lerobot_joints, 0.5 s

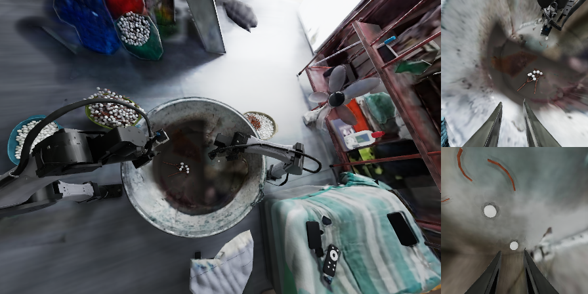R joints 64 105 85 -74 1 -30, 140 -206 103, -3 -6 -100, 100 7 -3, 30. L joints -71 99 123 -86 -6 -4, 141 147 320, 26 -41 -87, -90 -44 -6, 31. Camera 0 0 850, 24 -21 -95, -10 -98 19
{"right_j1.pos": 64.3, "right_j2.pos": 105.0, "right_j3.pos": 84.9, "right_j4.pos": -74.2, "right_j5.pos": 0.6, "right_j6.pos": -29.6, "right_grip.pos": 33, "left_j1.pos": -70.6, "left_j2.pos": 99.0, "left_j3.pos": 123.1, "left_j4.pos": -86.0, "left_j5.pos": -5.6, "left_j6.pos": -4.0, "left_grip.pos": 34}

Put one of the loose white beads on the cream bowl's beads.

{"right_j1.pos": 64.3, "right_j2.pos": 105.9, "right_j3.pos": 81.3, "right_j4.pos": -70.3, "right_j5.pos": 1.2, "right_j6.pos": -29.9, "right_grip.pos": 32, "left_j1.pos": -70.6, "left_j2.pos": 99.0, "left_j3.pos": 123.1, "left_j4.pos": -86.0, "left_j5.pos": -5.6, "left_j6.pos": -4.0, "left_grip.pos": 33}
